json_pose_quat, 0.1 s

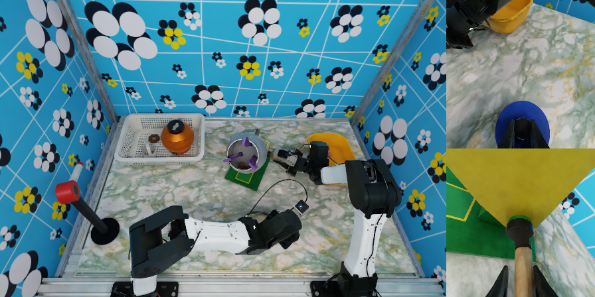R 491 -160 42, 57 71 -41, 80 -37 48, 28. L 187 -150 103, 49 -62 -61, -80 -60 -2, 19. Camera -126 86 876, 62 -2 -78, -1 -100 2
{"right": {"position": [0.491, -0.160, 0.042], "rotation": [0.091, -0.631, -0.555, -0.534], "gripper": 0.028}, "left": {"position": [0.187, -0.150, 0.103], "rotation": [0.189, 0.801, -0.404, 0.399], "gripper": 0.019}}

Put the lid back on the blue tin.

{"left": {"position": [0.187, -0.145, 0.097], "rotation": [0.209, 0.784, -0.389, 0.435], "gripper": 0.000}}
